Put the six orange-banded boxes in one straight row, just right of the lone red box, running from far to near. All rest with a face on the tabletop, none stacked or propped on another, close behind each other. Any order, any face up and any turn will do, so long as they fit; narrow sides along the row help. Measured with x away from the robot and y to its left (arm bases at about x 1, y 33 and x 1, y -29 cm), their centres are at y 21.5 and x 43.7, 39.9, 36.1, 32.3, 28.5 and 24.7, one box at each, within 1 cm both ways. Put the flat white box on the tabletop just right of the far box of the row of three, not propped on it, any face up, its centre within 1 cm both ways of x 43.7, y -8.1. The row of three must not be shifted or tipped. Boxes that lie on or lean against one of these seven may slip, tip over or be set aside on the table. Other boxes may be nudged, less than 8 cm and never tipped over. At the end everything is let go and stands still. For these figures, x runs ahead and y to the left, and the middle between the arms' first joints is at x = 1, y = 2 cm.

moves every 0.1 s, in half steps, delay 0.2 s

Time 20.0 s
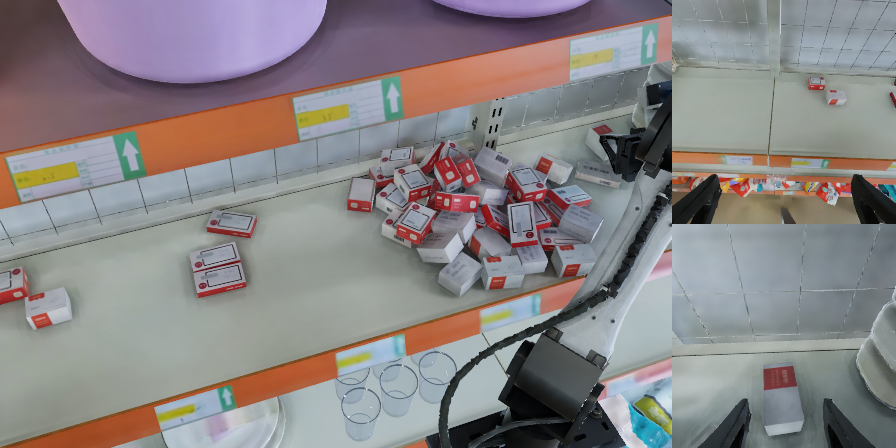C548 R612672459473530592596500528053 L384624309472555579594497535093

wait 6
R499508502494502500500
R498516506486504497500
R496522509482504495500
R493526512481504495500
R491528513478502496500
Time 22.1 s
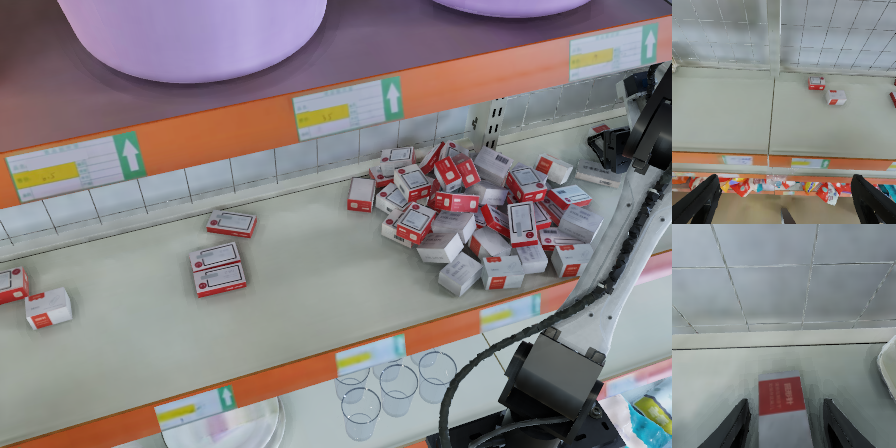C548 R610678464475547585596500528053 L384624309472555579594497535093

R497510501
R497508501
R497506501
hold
hold
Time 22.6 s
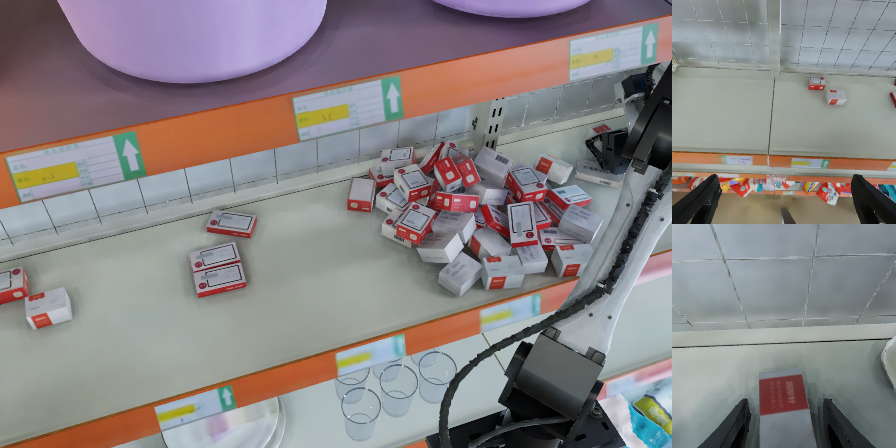C548 R609679464476549584596501528053 L384624309472555579594497535093

hold
hold
R500498500500500500477
R500498500500500500477
R500498500500500500488
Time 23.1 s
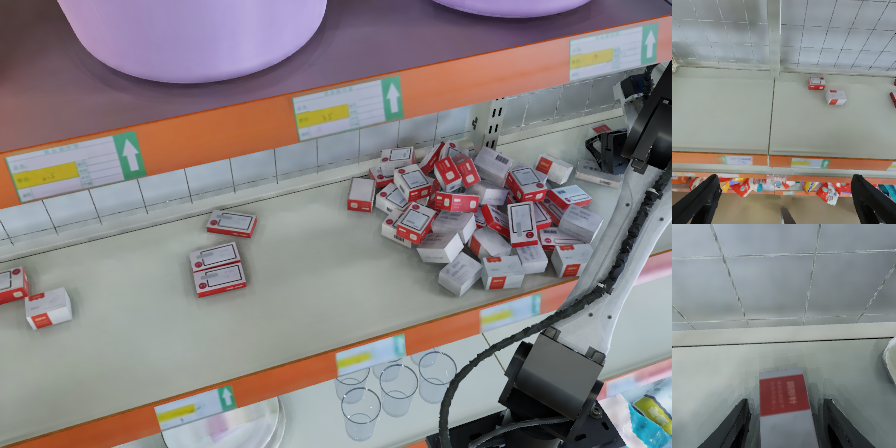C548 R610679464476549584596501527042 L384624309472555579594497535093

hold
hold
hold
R500498500500500500487
R500500500500500500487
R500500500500500500490
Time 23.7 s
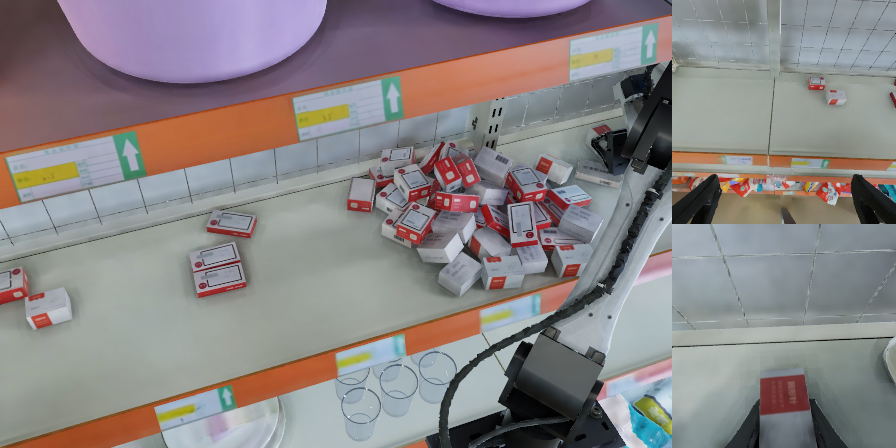C548 R610679464476549584596501527029 L384624309472555579594497535093

R502498501501500498490
R502498501501500498490
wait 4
R511450498517500500490
R523402496534500500490
R522394487542500501490
R518390477544498504490
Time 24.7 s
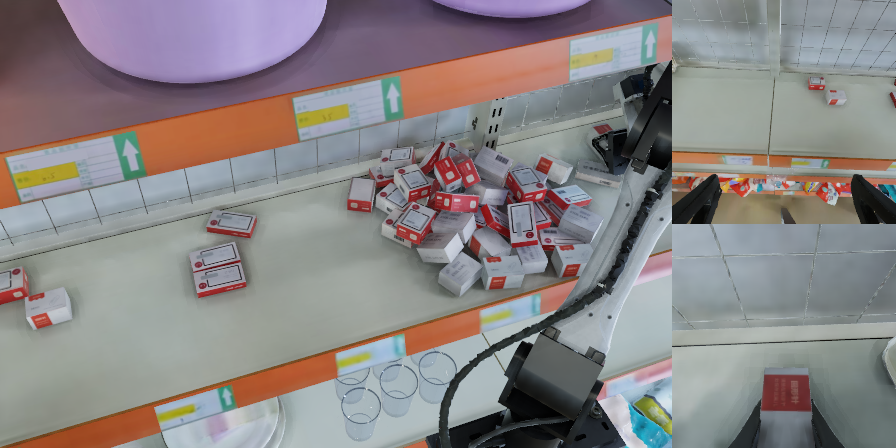C548 R610678464476547585596499528028 L384624309472555579594497535093

R516398474542496503490
R507408475540494502490
R499410474539492504490
R493404469541488505490
R486378452545484505490
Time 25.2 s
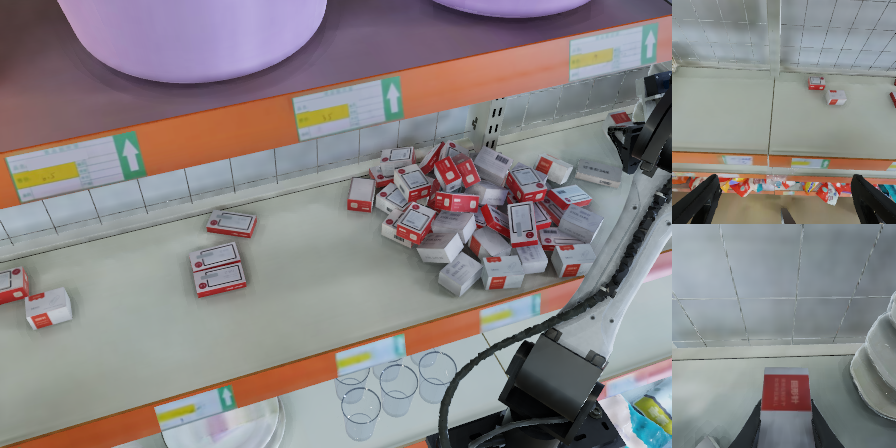C548 R612669460475530592596498527028 L384624309472555579594497535093

R482352435551482502490
R465330412551480500490
R449318399551478496490
R410340401541478494490
R378368410533478491490
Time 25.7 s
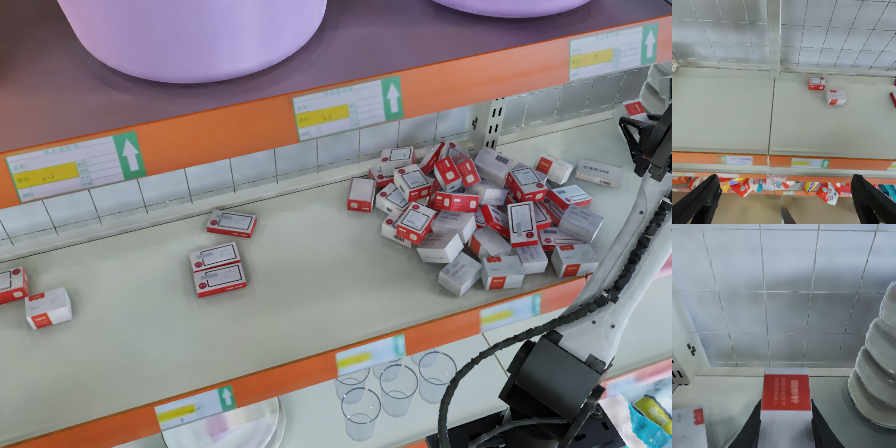C548 R609652448468506594595497532028 L384624309472555579594497535093

R360408418523486490490
R348438428517490489490
R341458434512494490490
R345468440510496491490
R351472447512498492490
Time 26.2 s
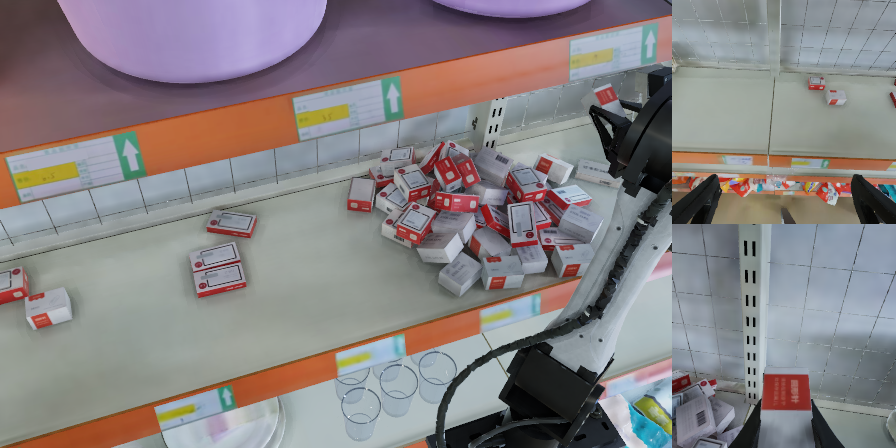C548 R581637432457497590590490542028 L384624309472555579594497535093

R354476450514500492490
R355478453515500495490
R357476454517500496490
R362476458518500498490
R366478457517502500490
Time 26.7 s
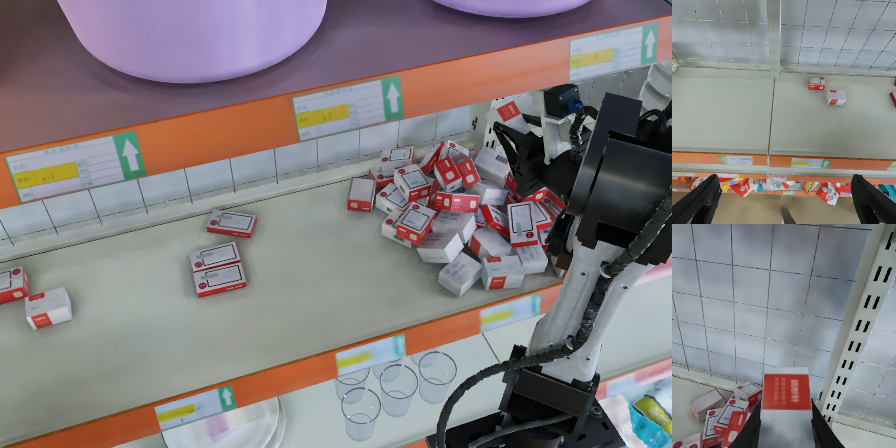C548 R545635421447495585585486551028 L384624309472555579594497535093

R369488456515502501490
R374492456513504501490
R375512456505504498490
R379530458497504497490
R381536452495506496490
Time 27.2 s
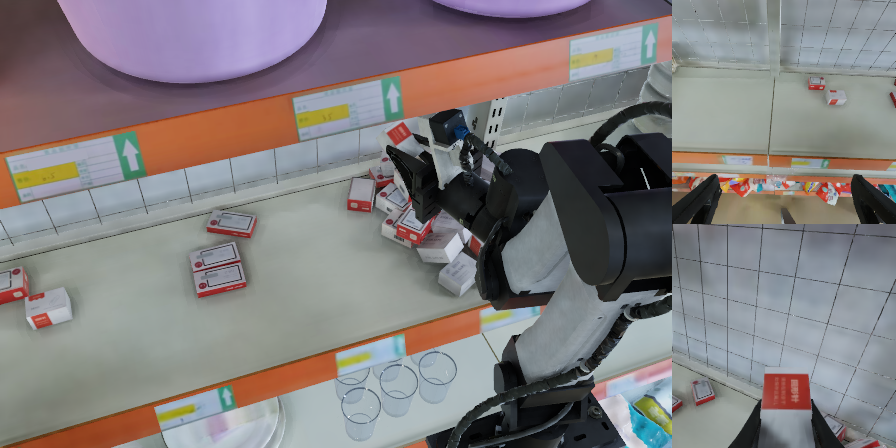C548 R509636410435493575575483563028 L384624309472555579594497535093

R383534448495506496490
R385520443501506498490
R382506444506506502490
R378510438506502502490
R375514435504500501490
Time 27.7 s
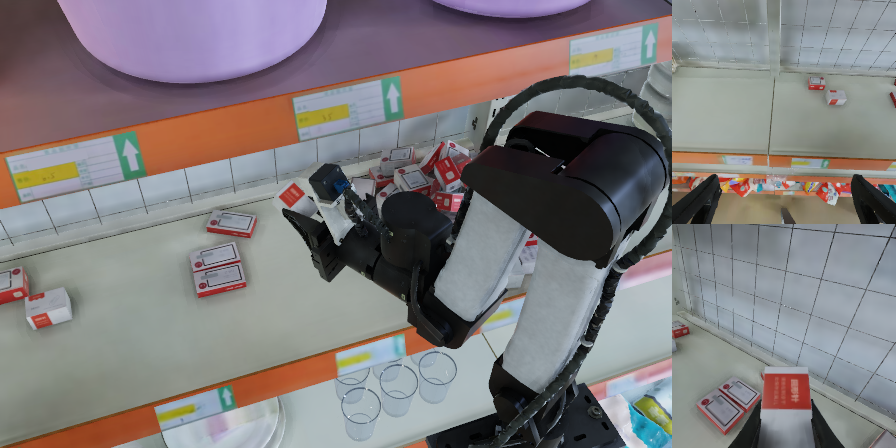C548 R477649393425506566564481574028 L384624309472555579594497535093

R370524437503494499490
R364534441504490495490
R358544458504480491490
R353550469502470488490
R356548513499462487490
